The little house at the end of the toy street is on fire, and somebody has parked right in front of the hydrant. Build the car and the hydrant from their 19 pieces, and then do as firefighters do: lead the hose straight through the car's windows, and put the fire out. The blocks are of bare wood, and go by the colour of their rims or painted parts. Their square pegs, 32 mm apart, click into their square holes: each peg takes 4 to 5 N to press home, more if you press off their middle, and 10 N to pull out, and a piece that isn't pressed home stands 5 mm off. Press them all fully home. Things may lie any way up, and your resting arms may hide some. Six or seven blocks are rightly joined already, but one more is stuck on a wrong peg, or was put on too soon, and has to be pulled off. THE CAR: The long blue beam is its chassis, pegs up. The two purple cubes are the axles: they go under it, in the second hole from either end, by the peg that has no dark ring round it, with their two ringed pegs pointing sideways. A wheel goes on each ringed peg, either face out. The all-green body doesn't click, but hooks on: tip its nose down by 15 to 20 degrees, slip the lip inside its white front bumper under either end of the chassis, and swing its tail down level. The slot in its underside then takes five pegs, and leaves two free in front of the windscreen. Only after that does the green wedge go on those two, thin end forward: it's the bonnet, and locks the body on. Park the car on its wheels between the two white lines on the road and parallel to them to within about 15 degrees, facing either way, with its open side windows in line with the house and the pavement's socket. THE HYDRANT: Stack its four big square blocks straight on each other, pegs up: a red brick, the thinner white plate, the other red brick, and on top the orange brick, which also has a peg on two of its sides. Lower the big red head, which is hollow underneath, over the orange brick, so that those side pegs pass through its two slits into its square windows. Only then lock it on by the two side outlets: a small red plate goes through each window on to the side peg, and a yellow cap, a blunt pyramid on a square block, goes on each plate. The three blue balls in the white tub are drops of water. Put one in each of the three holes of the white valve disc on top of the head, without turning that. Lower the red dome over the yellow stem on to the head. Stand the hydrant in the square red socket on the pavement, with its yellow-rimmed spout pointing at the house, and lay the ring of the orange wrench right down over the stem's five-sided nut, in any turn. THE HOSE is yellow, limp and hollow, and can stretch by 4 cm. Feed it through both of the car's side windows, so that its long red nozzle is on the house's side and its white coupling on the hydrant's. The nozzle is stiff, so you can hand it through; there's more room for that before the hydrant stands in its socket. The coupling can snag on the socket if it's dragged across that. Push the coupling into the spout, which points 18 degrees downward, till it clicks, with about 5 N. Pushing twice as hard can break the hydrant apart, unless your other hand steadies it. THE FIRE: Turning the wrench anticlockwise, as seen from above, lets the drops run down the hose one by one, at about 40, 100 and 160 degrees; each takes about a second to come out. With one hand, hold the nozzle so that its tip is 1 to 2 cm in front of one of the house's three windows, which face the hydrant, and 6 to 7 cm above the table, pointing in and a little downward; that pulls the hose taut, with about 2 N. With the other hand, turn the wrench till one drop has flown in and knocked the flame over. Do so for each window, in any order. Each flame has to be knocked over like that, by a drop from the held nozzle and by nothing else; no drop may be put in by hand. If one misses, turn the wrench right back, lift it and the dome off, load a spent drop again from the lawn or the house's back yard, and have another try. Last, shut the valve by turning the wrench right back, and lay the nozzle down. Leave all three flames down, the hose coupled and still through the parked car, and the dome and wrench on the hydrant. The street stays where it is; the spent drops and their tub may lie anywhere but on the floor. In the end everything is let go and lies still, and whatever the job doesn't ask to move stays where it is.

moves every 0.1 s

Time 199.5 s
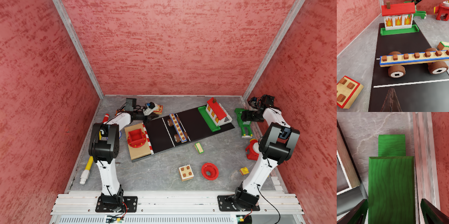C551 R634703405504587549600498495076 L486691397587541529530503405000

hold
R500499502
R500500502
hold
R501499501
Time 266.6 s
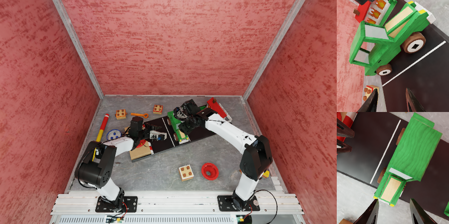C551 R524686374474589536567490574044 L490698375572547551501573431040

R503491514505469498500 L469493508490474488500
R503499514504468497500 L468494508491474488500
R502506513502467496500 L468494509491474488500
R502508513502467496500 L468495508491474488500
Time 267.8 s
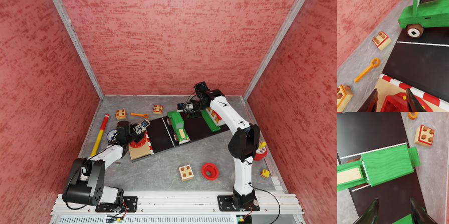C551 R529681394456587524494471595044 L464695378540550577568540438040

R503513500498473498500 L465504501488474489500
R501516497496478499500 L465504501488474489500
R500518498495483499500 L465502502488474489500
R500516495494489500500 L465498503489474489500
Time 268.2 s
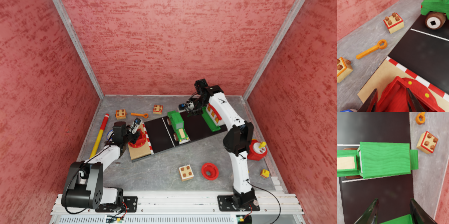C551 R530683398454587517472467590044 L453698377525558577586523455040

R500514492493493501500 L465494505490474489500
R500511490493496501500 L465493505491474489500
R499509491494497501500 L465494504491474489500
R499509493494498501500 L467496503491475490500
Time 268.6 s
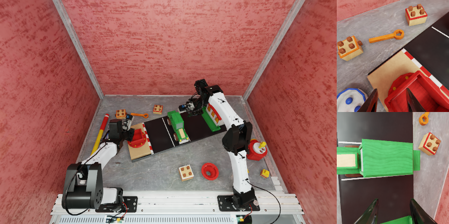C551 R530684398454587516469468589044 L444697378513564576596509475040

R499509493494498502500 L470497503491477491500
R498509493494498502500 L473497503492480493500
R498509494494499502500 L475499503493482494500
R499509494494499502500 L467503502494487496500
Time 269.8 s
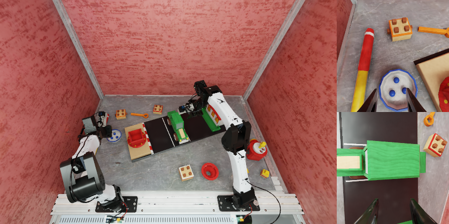C551 R530686396453588511468472590044 L410697377499571570600498503040

L469499506501505502500
L463499506501504502500
L460503506500504502500
L464506506500505501500
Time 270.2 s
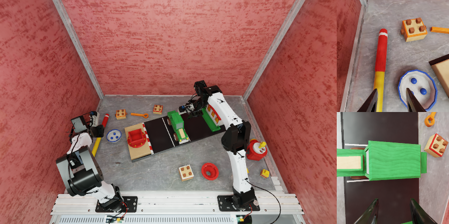C551 R530686396453588510468472591044 L398697378499571570600498503040

L471508505500505501500
L482513505501505501500
L491516505501505501500
L495517507502504501500
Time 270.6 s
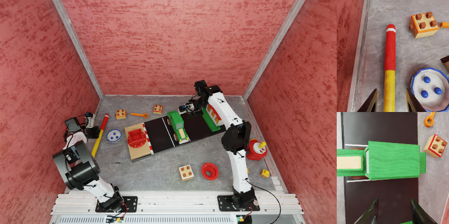C551 R530685396453587510468472590044 L392701378501572570600497501040

L494516506502503502500
L495515507502502502500
L496514506
L497514507
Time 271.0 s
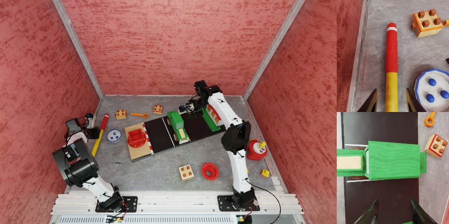C551 R530686396453588510468472591044 L391704379501571570600498500040

L498514507
L499515507
L500514507
L500512505
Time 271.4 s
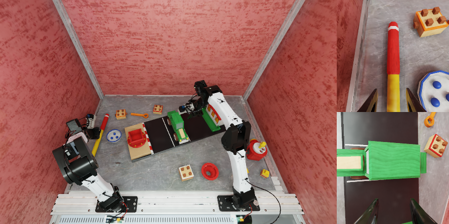C551 R530686396453588510468472591044 L390706380501571571600498500040

L500509504
L500508503
L501508502
L501508502
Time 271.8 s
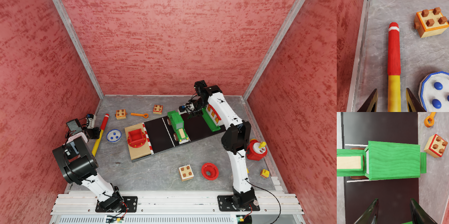C551 R530686396453588510468472591044 L390706380501570571600499500040

L501509502
L501508502
L501508502
L501508502
L501509502
L501508502
L501508501
L501506501
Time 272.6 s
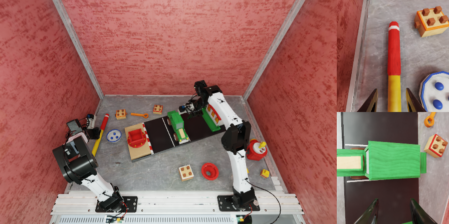C551 R530686396453588510468472591044 L390707381501571571600499500040

L501506502
L501505502
L501506501
L501505501
L501505501
L501505501
L502505501
L502506501
L501505501
L501505502
L501504502
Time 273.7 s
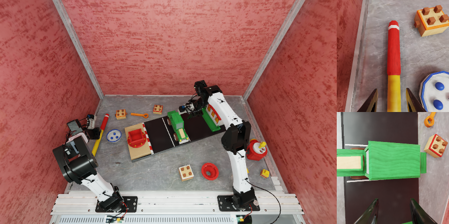C551 R530686396453588510468472591044 L390708380501571571600499500040

L501503502
L501503501
L501503501
L501507506
L502511510
L503517516
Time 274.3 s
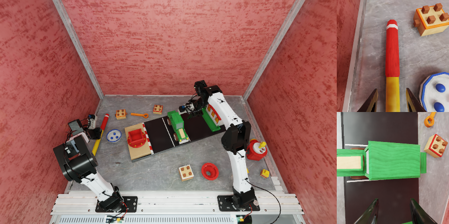C551 R530686396453588510468472591044 L391710382502571570600498499040

L501517520501501501500
L498511518
L494505518502499502500
L492501519503498503500
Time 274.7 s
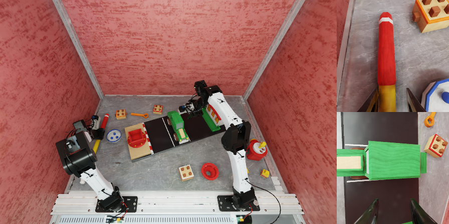C551 R530686396453588510468472591044 L392716385504572569600497497040

L493502518503499502500
L494503516502499502500
L494502514502498502500
L495501515502498502500
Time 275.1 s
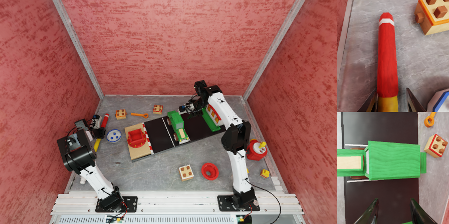C551 R530686396453588510468472591044 L392718388504572570600497497040

L495499513502498502500
L494500513502498502500
L494501513502499502500
L494500512502499502500
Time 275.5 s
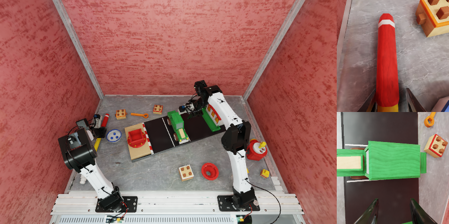C551 R530686396453588510468472591044 L392720390504571570600497497040

L494499510
L494496508502498502500
L494496507502498502500
L494496507
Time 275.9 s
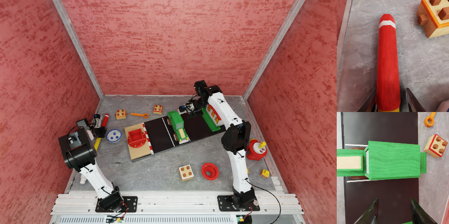C551 R530686396453588510468472591044 L392720390503571570600498497040

L495497506
L495497506
L496497506
L496498506
L495497506
L495498506
L495497506
L495498505
L495498505
L495498506
L495498505
L495498505
L496498505
L495498505
L495498505
L495498505
L496498505
L495498505
L496498505
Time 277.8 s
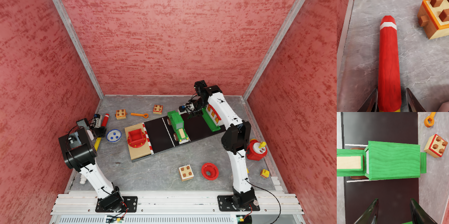C551 R530686396453588510468472591044 L392719391503571571600498498040

L496498505
L497498505
L495496507
L494495508
L495496507
L498499503
L499503500
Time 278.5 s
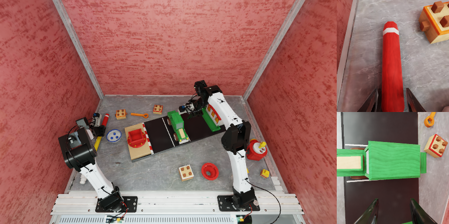C551 R530686396453588510468472591044 L391718392502570572600499498040

L500503499
L500503499
L500503499
L500503499
L500503499
L500503499
L500503499
L500503499
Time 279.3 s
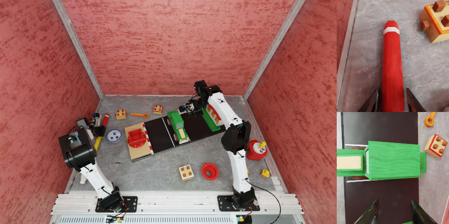C551 R530686396453588510468472591044 L391719392501570571600499499040

L501502500
L501502500
L501502500
L500502500
L500502499
L500502499
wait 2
L500501500499500500461
L500501500499500500461
L500501500499501500474
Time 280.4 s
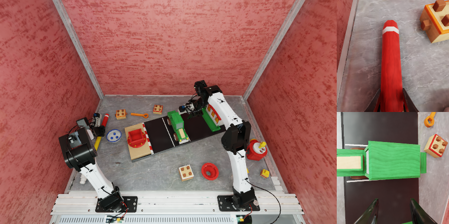C551 R530686396453588510468472591044 L391719392501570571600500499028

L500501500499501500474
L500501500499501500474
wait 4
L500489498500499500490
L501478496
L502461492501498500490
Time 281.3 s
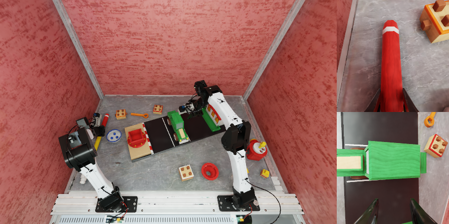C551 R530686396453588510468472591044 L391718391502571570600499499028

L503446488502497500490
L504433485504497501490
L505428483505497502490
L508433478505498502490
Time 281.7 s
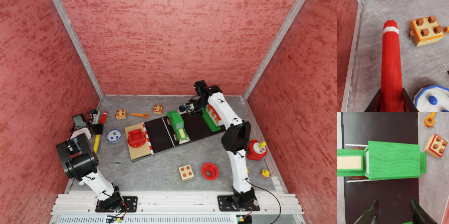C551 R530686396453588510468472591044 L394703387501571570600499499028

L510438473504498501490
L513445467503500501490
L516451462502501500490
L519460460502504500490
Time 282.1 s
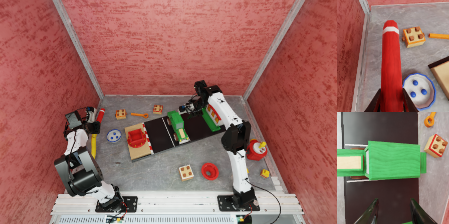C551 R530686396453588510468472591044 L397687378500570572600501500028

L523468459501506499490
L521479466500506499490
L523483466500507499490
L526484464501508499490
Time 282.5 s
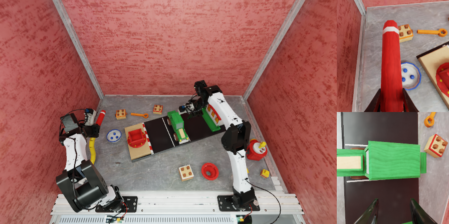C551 R530686396453588510468472591044 L402681369503570571600500496028

L523485467501507499490
L528483468502509499490
L532484469503511499490
L530487473502511499490
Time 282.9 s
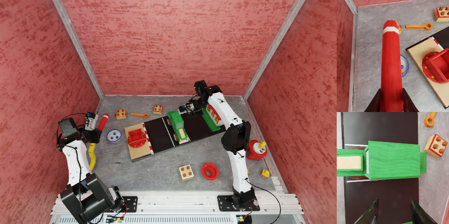C551 R530686396453588510468472591044 L410677359509571570599500488028

L534489472502513499490
L537490473502514499490
L534492476502513499490
L539492477503514499490
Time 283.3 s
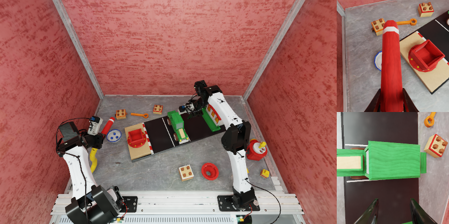C551 R530686396453588510468472591044 L417674352515571569598500479028

L543493477502516499490
L539495481502515498490
L541494481502515497490
L544495482501516495490
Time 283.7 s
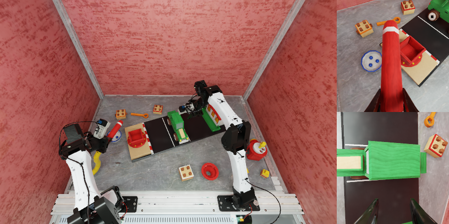C551 R530686396453588510468472591044 L428673347526571565593499464028

L540496484501514495490
L542495485500515494490
L545496486499515493490
L539496488499513493490
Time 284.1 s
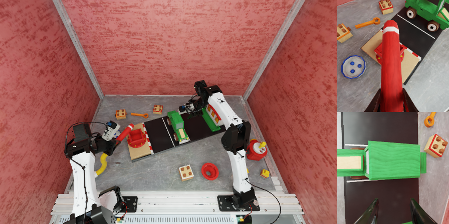C551 R530686396453588510468472591044 L439673343537572559587495452028

L541494490499513491490
L542493491497513489490
L536493493498511490490
L538493495497511489490
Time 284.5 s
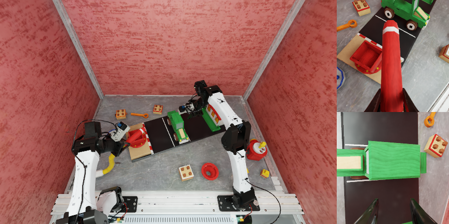C551 R530686396453588510468472591044 L451674341550572548578487438028

L541491498497511489490
L537490499498510490490
L538487502499510490490
L539485506501510490490
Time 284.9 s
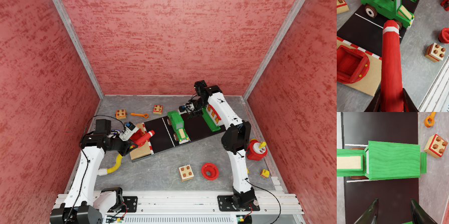C551 R530686396453588510468472591044 L463676340561572534568475431028

L536484507502509491490
L538485509502510491490
L537485510502509492490
L533485510503508492490
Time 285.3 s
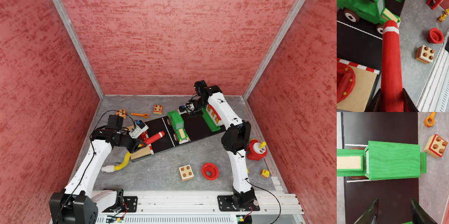C551 R530686396453588510468472591044 L472676341566571524559470425028

L530485509503507492490
L526484509503505493490
L524483509504505493490
L522484507504505493490
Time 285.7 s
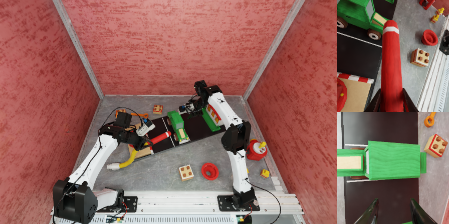C551 R530686396453588510468472591044 L481676343570570517553467422028

L518484506504504494490
L516484506504503494490
L516484505504503494490
L515485505503503494490
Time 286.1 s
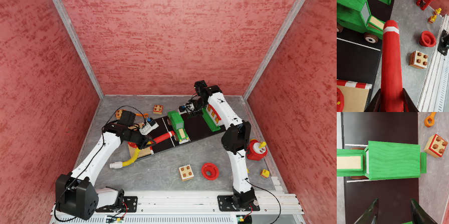C551 R530686396453588510468472591044 L484676344571569514550466420028

L514485504503503494490
L513485504503503494490
L510484503504502494490
L508484502504502494490
